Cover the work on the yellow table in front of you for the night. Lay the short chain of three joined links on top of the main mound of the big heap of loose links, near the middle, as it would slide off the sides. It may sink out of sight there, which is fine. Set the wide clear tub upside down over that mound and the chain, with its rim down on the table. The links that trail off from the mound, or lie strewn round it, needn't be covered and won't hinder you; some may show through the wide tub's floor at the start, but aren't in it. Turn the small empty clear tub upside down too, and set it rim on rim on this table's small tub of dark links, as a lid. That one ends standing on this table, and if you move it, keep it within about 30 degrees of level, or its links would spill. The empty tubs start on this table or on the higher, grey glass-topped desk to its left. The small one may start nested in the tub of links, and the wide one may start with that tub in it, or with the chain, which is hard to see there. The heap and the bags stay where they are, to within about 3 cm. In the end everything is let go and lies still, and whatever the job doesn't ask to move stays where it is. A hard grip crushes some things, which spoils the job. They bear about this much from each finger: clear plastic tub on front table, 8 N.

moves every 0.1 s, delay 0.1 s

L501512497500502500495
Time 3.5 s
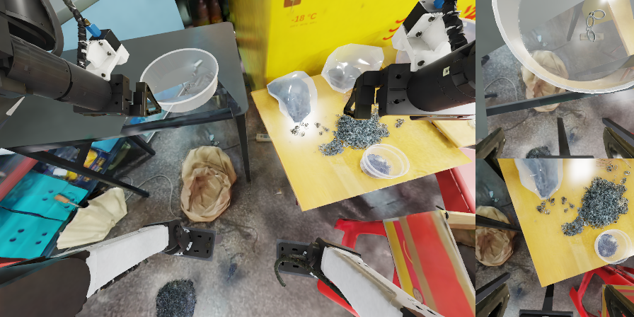C563 R558564303502589546600502492093 L437564316505588547599500489093

L501524495499504500495
L497529483500506500494
L493522475502506500494
L490516470504507500494
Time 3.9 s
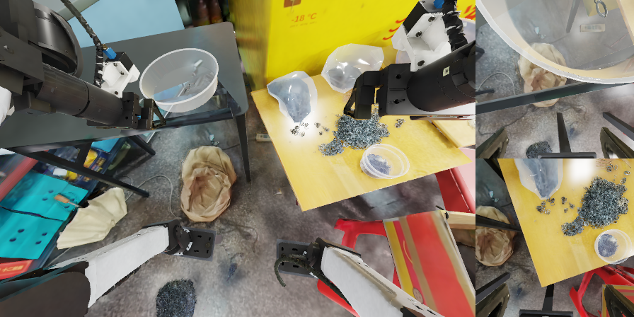C563 R558564303502589546600502492093 L435574311506590542599499488085

L491513467504508500494
L491515466503510500494
L492516465502511500494
L502511481501514499494
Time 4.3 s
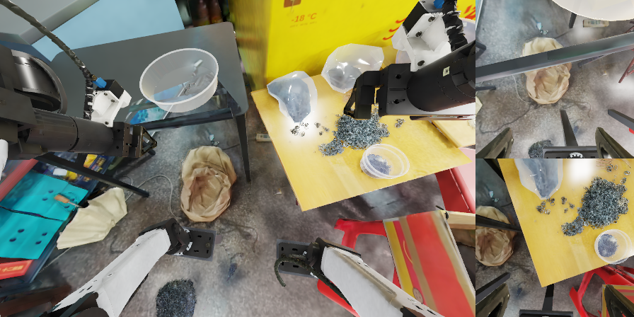C563 R558564303502589546600502492093 L429579299505589545599501487077

L513505498500517499494
L522497520500516498494
L525492531500511498494
L523486540501506499494
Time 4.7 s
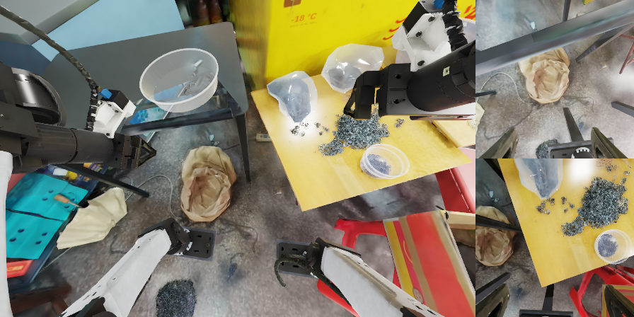C563 R558564303502589546600502492093 L435580303514590541596499470067

L518482543503501500494
L515481542503498500494
L514481541503497500494
L515483542502497500494
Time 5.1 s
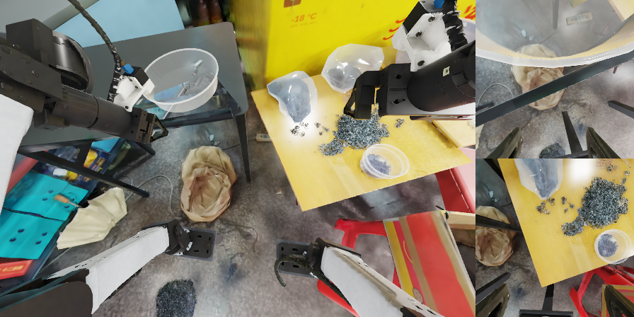C563 R558564303502589546600502492093 L440577315515590541595499467060

L516484541502497500494
L516484541502498500494
L516483541502498500494
L515484539502498500494
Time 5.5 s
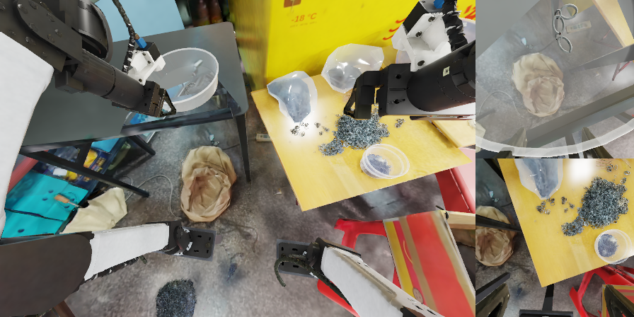C563 R558564303502589546600502492093 L445573328515590541594500467051

L515487534501498500494
L512490525500498500494
L510491519499499499494
L508492515499499499494
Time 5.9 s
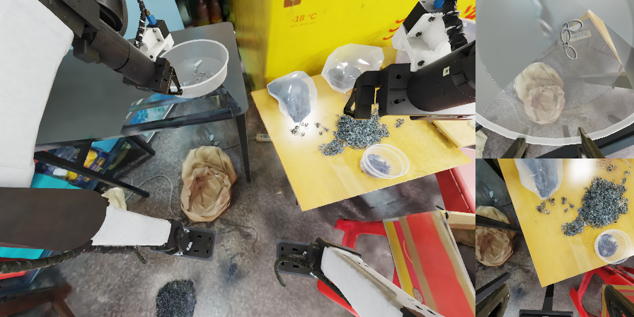C563 R558564303502589546600502492093 L450570339514589542595500467043

L508493513499499500494
L507495511499499500495
L507496509
L505497507
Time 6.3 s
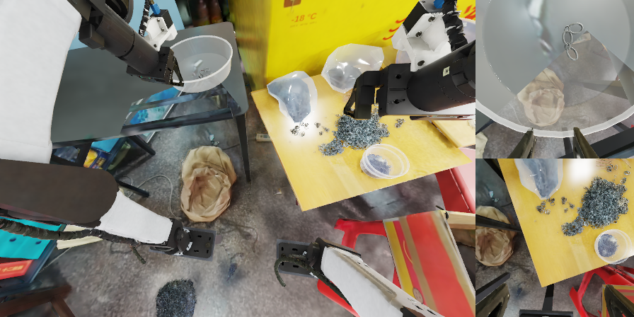C563 R558564303502589546600502492093 L451568343514589542595500468036

L505497506
L505497507
L506497508
L505498507
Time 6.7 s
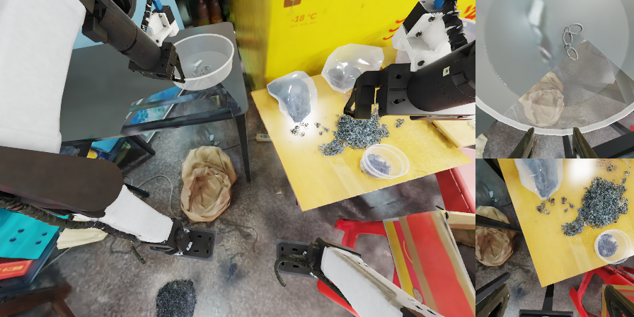C563 R558564303502589546600502492093 L452567346514590542595500468036

L504499504
L503500501
L502500501
L502500501
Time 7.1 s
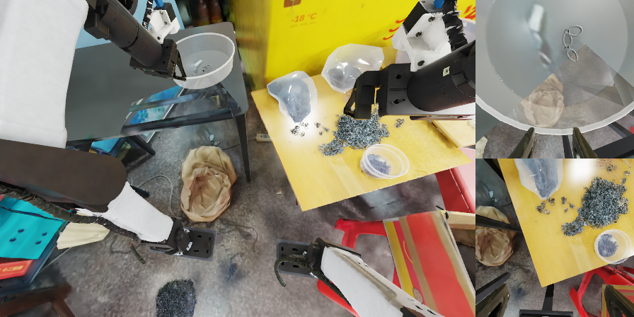C563 R558564303502589546600502492093 L453567346514590542595500468036

L502500501
L502500501
hold
hold
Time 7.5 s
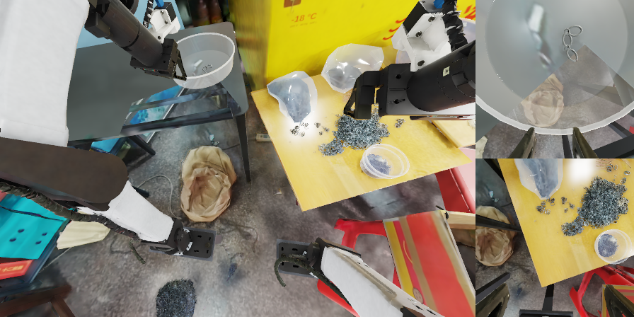C563 R558564303502589546600502492093 L453567347514590542595500468036

hold
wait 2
L500494498
L500488497
L506486508502500499500
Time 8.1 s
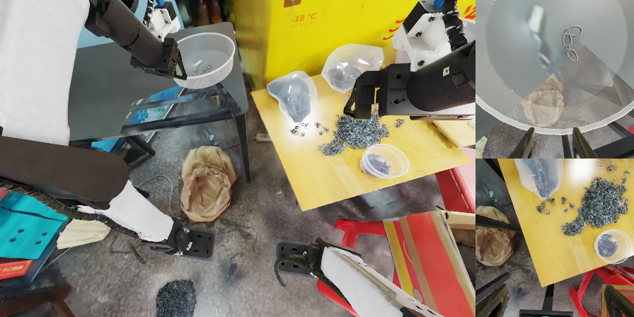C563 R558564303502589546600502492093 L453566347514589543595500468036

L512487517503500498500
L518496526503499498500
L519504529502498498500
L513506521501497498500
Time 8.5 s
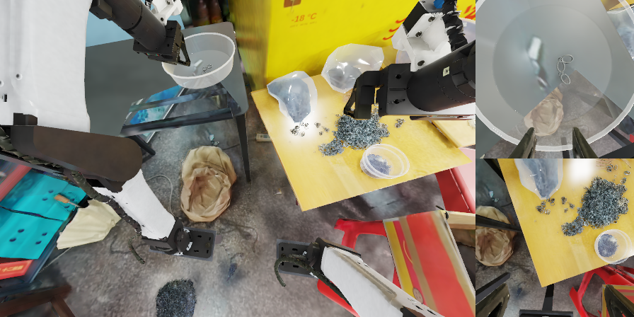C563 R558564303502589546600502492093 L459562355516587547595500467036

L508508518501497499500
L504507515502497500500
L504507517503498500500
L504506516503498500500
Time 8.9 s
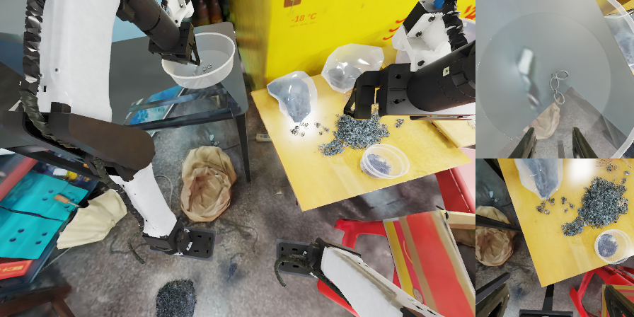C563 R558564303502589546600502492093 L462565359516587547595499469036

L503508514
L502509512
L502509511
L501510510
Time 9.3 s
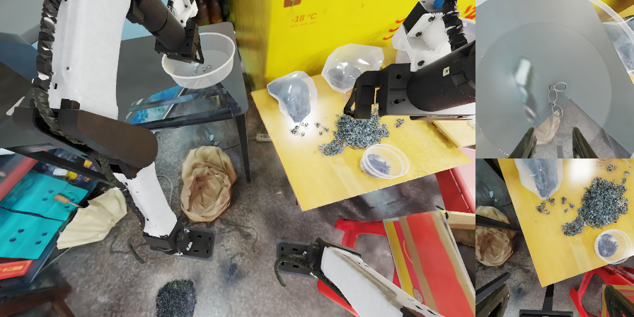C563 R558564303502589546600502492093 L464567362517586548595499470036

L501509509
L501509509
L501509509
L500507508
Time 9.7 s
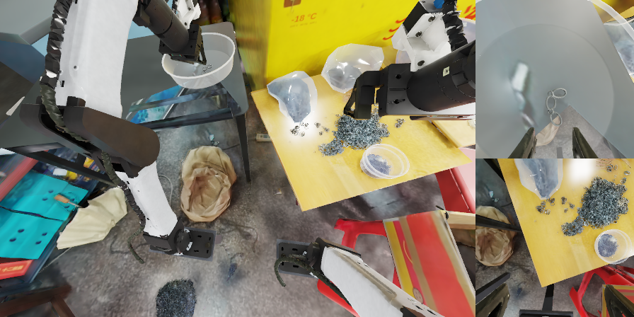C563 R558564303502589546600502492093 L465569364516586548595499470036

L499505506
L498504504
L498503503
L498504503
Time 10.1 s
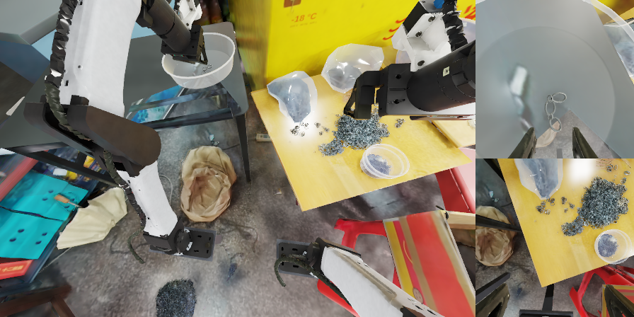C563 R558564303502589546600502492093 L465569365516586548595499470036

L498504503
L498503502
L498502501
L498501501
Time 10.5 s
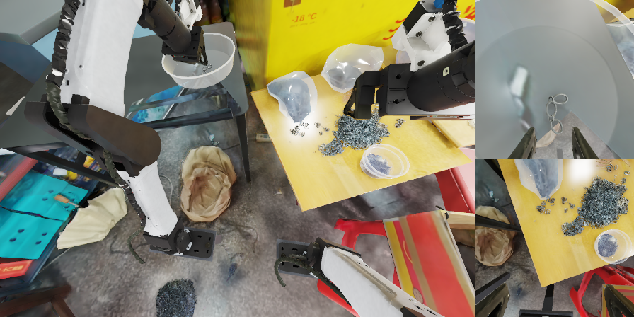C563 R558564303502589546600502492093 L465570366516586548595499470036

hold
L499498500
L499498500
L499498500
L499498499
L500498499
L500498499
L500498499
L500502502
L501507505
L502511507
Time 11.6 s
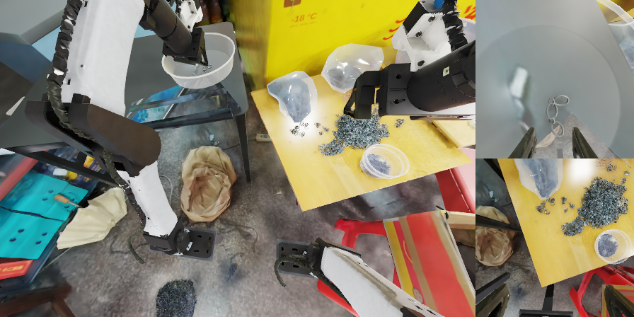C563 R558564303502589546600502492093 L465571366516586548595499470036

L502512507
L502508507
L501505507
L501504505
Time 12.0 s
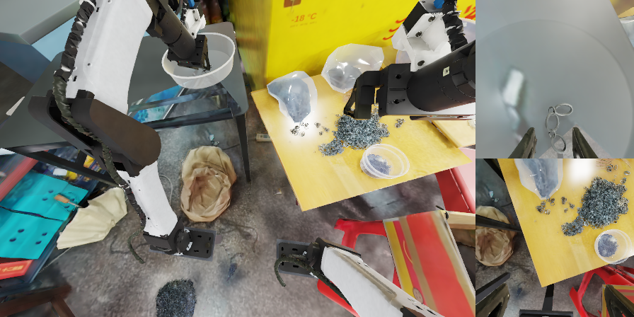C563 R558564303502589546600502492093 L465576368515587547595499470036

L501505504
L500503502
L500503502
L500504501
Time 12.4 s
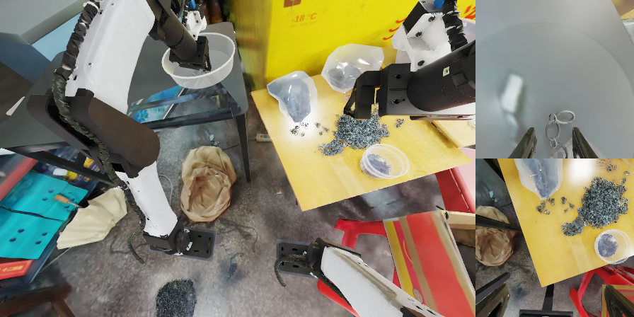C563 R558564303502589546600502492093 L465577369516586548595500470036

L500504500500501500495
L500504500500501500495
L501504499499501500494
L502504498499501500494
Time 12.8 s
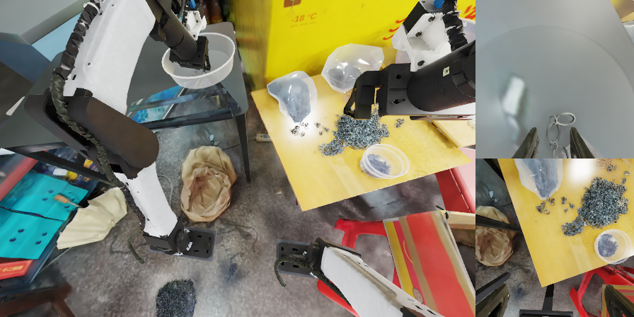C563 R558564303502589546600502492093 L465577370515585550596500470030

L501504498499501500494
L501504498498501500494
L501504497498501500494
L501503497498501500494
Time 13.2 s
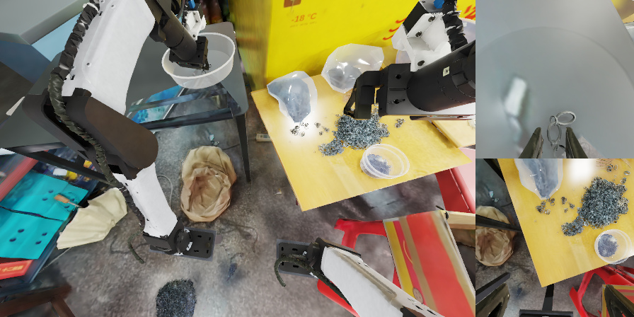C563 R558564303502589546600502492093 L465577370515585550596501471021

L502504497498501499494
L502504497498501499494
L502503497498501499494
L502503497498501500494
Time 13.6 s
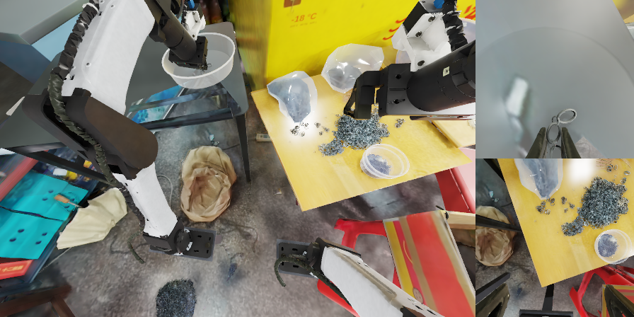C563 R558564303502589546600502492093 L465577370515585550596501471015

L502503496498501500495
L502503497498501500495
L502503497498501500507
L502503497
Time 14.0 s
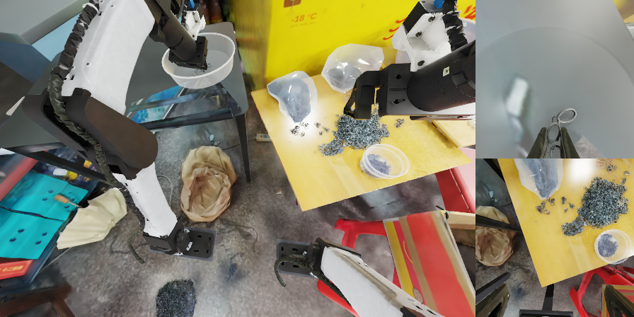C563 R558564303502589546600502492093 L465577370515585550596501471014

L502503497
L502503497
L502503497
L502502498
L502502498
L502502498
L502502499
L502502499
L502502499
L501502499
L502502499
L501502499
L501502499
L501502499
L503492495501500499500
L504482492503500498500
L507466487506500497500
L508451482509500497500
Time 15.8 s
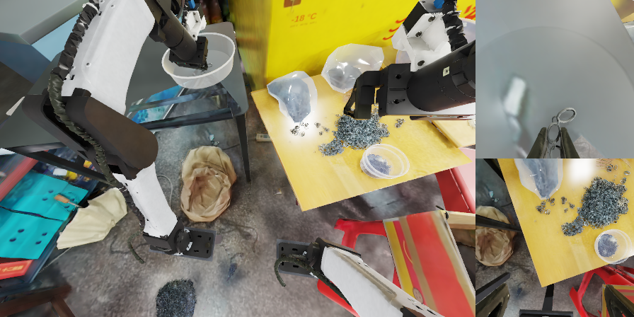C563 R558564303502589546600502492093 L468577367517587547595498468014

L507435481514499496500
L502421484520496496500
L493425495522494497500
L497433491521494498500
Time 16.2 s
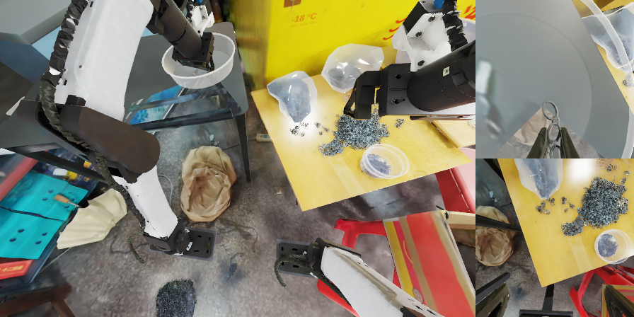C563 R558564303502589546600502492093 L473568359522586546593495464014

L503446486518494499500
L509453482516495500500
L512460481516494500500
L512464483516493500500
